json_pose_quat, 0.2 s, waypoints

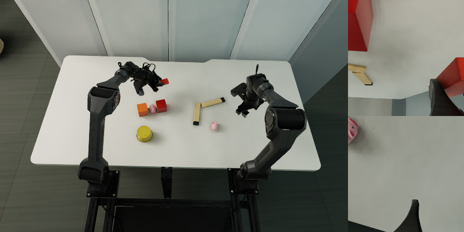R 296 -357 143, -6 -21 -97, 53 -83 15, 60. L 506 67 90, 24 -64 -73, 94 35 -1, 29. Camera -189 25 1021, 47 -3 -88, -2 -100 2
{"right": {"position": [0.296, -0.357, 0.143], "rotation": [0.096, 0.956, 0.272, -0.058], "gripper": 0.060}, "left": {"position": [0.506, 0.067, 0.090], "rotation": [0.301, 0.528, 0.765, -0.213], "gripper": 0.029}}

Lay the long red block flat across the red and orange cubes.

{"right": {"position": [0.296, -0.358, 0.143], "rotation": [0.095, 0.956, 0.272, -0.059], "gripper": 0.059}, "left": {"position": [0.471, 0.085, 0.097], "rotation": [0.299, 0.546, 0.751, -0.219], "gripper": 0.017}}
